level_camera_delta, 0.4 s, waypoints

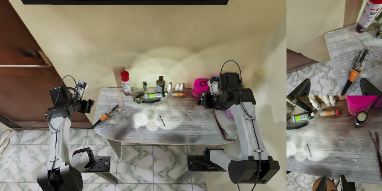R 293 726 410, -21 90 39, 97 23 0, 21. L -307 750 447, 18 71 68, 95 6 -32, 77. Camera 949, -1 84 53, 100 1 0

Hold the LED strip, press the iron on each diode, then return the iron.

R402577478489507538479 L555606487538561499484
